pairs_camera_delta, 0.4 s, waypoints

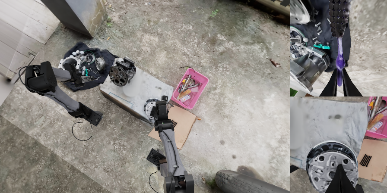R 85 80 813, -3 -27 96, 95 30 11, 0. L -521 -127 1012, -13 -1 99, 20 98 4, 13. Camera 1119, 0 -18 -98

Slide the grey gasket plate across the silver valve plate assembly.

R: position x=-16 y=-1 z=+1 rotation rx=-0.9 ry=-0.2 rz=+0.0 | L: position x=+20 y=+16 z=-56 rotation rx=-3.2 ry=+0.6 rz=+1.1 grip=-13
